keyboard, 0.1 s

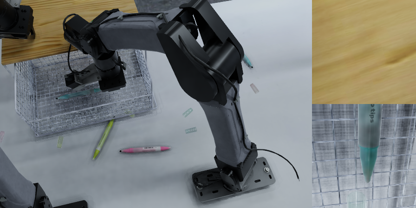R -123 643 437, -3 98 19, -27 -19 95, 26. L -329 504 492, 2 93 37, 100 1 -7, 27. Camera 703, 0 87 50, 100 0 0

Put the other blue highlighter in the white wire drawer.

R> d3 r14 s6 i1
